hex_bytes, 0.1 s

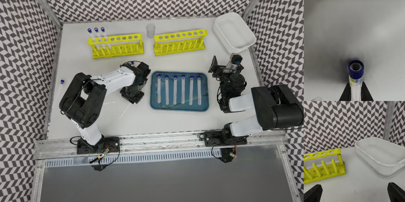R 348 696 427, 8 10 99, 99 7 -8, 92. L -102 820 257, -10 98 -15, 83 0 -55, 15. Camera 836, 0 95 30, 100 0 0

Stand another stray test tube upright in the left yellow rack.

8008008008008008000008467936FA7F88C97B5FFF
